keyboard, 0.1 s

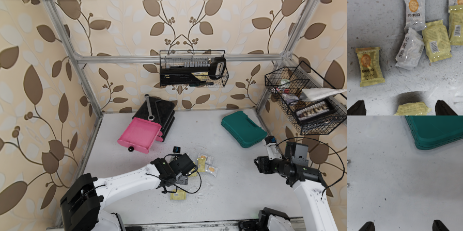R 401 689 378, -8 76 64, 99 0 12, 55. L 6 740 341, 11 88 47, 98 -3 -18, 69. Camera 870, 0 72 69, 100 0 0

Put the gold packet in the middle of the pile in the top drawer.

L> d24 f6 s7 i1 q1
